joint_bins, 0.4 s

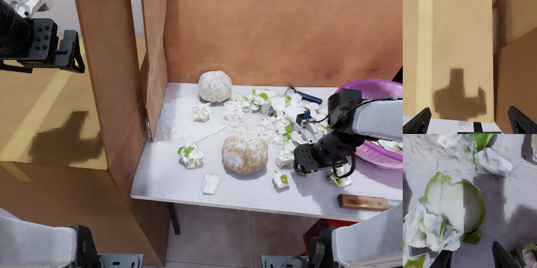R joints -14 83 40 -34 -6 -25, 257 -274 35, 23 5 -97, 21 -98 0, 50. L joints 12 77 99 -83 6 11, 279 272 323, 48 0 -88, 0 -100 -1, 95. Camera -83 -1 568, 64 1 -76, 1 -100 0

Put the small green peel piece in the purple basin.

129 133 123 138 129 128 135 128 128 128 128 128 128 255
